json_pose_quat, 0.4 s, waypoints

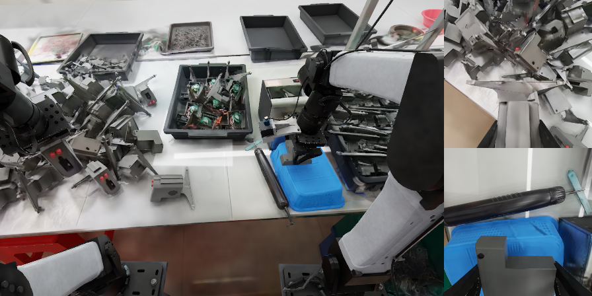R 302 -182 97, -2 15 -99, 100 9 0, 73. L 225 360 218, 34 30 -89, 67 -74 1, 40. Camera -73 -6 569, 63 2 -78, 2 -100 -1
{"right": {"position": [0.302, -0.182, 0.097], "rotation": [0.056, -0.673, -0.736, -0.049], "gripper": 0.073}, "left": {"position": [0.225, 0.360, 0.218], "rotation": [0.080, -0.907, -0.350, -0.220], "gripper": 0.040}}

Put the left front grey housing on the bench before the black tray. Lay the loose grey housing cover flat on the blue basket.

{"right": {"position": [0.322, -0.244, 0.079], "rotation": [0.067, -0.638, -0.766, -0.045], "gripper": 0.032}, "left": {"position": [0.242, 0.227, 0.222], "rotation": [0.041, -0.958, -0.194, -0.206], "gripper": 0.000}}
